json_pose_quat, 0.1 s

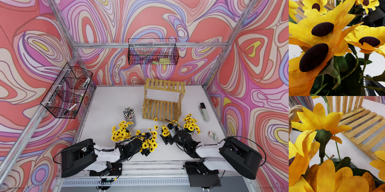R 228 -97 62, 67 58 -46, 66 -75 0, 93. L 159 29 62, 51 -68 -52, -80 -60 0, 93. Camera -115 60 897, 63 -1 -77, -1 -100 0
{"right": {"position": [0.228, -0.097, 0.062], "rotation": [0.183, -0.800, -0.301, -0.485], "gripper": 0.093}, "left": {"position": [0.159, 0.029, 0.062], "rotation": [0.218, 0.780, -0.393, 0.436], "gripper": 0.093}}

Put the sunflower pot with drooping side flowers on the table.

{"right": {"position": [0.224, -0.099, 0.063], "rotation": [0.182, -0.802, -0.301, -0.483]}, "left": {"position": [0.157, 0.033, 0.063], "rotation": [0.217, 0.780, -0.395, 0.435]}}
